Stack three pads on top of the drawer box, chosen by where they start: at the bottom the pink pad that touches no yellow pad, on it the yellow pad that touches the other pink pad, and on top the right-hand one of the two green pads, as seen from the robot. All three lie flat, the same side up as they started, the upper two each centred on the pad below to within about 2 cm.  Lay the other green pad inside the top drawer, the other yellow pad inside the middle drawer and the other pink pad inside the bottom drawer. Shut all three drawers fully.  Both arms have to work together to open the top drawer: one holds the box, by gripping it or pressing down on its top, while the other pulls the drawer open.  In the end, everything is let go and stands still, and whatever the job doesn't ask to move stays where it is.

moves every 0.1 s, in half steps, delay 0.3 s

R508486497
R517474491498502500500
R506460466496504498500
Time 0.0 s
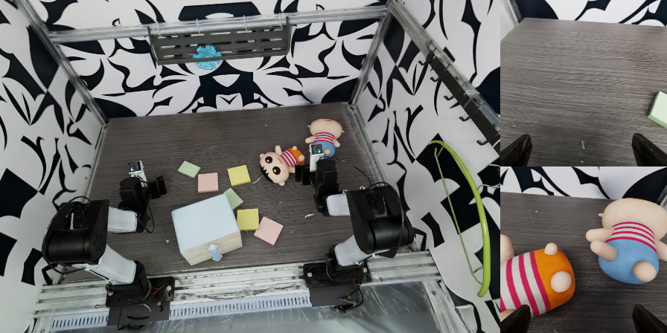C556 R553705397493545589599494511088 L402710385483544588598501519088

R492454445494506498500
R486468443492506497500
R475502432486506497500
R473530424478508494500
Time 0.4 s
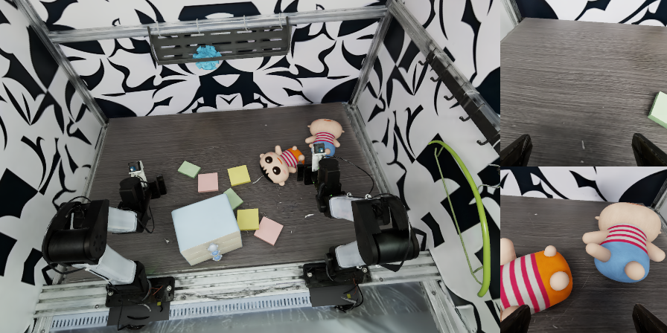C556 R554699394494543590599493510088 L402710385483544588598501519088

R466538415478508494500
R483526435484510497500
R486524437486512497500
R485528433486510497500
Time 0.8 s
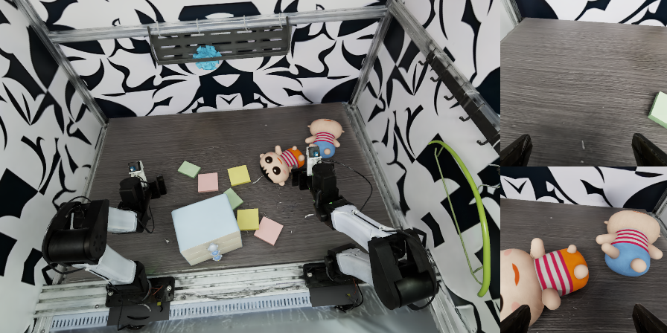C556 R546694385492544589599493513088 L402710385483544588598501519088

R471526424486506495500
R486522439490508495500
R490522441490508495500 L508494497496500498500
R488522437492508495500 L517490493492500497500
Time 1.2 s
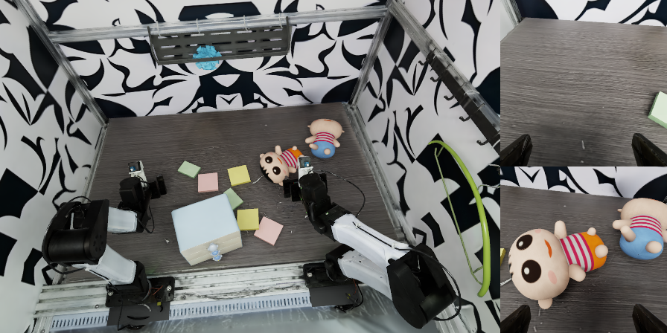C556 R538695375490548587599493516088 L402710385483544588598501519088

R477520428492504497500 L523482490490500495500
R490518443494506498500 L518476495494498498500
R496516448496508498500 L527468490488496495500
R490510443498506498500 L537462481480496493500
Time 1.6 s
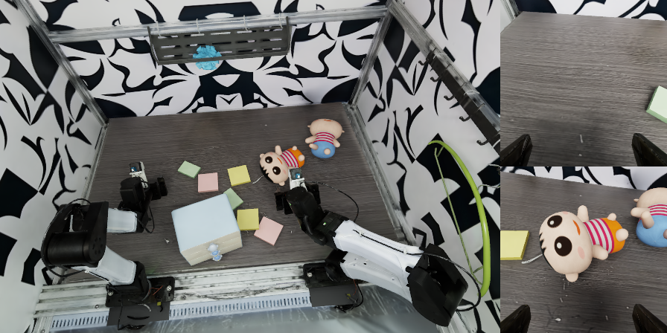C556 R531697364485551585597493521088 L403710384484547587598500518088

R477506434500500498500 L550452473477496490500
R487500451 L534464474478494492500
R489492457504506502500 L531478464470492494500
R483492453504504504500 L533486452462492493500
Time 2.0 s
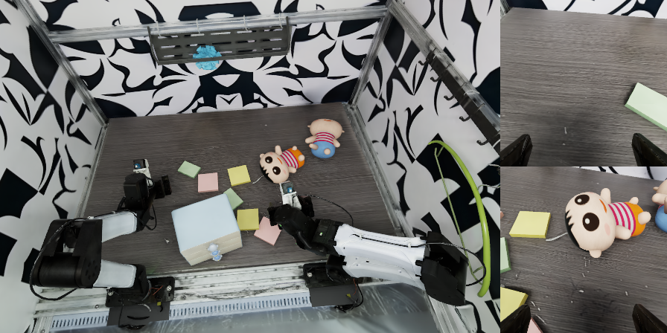C556 R524701353480554581596493528088 L410705382488551585599498516088

R472492440504498504500 L546470449462494493500
R481490457504502504500 L533466458472494494500
R483486459506504504500 L527470454470492496500
R477488456508502507500 L528476446466492498500
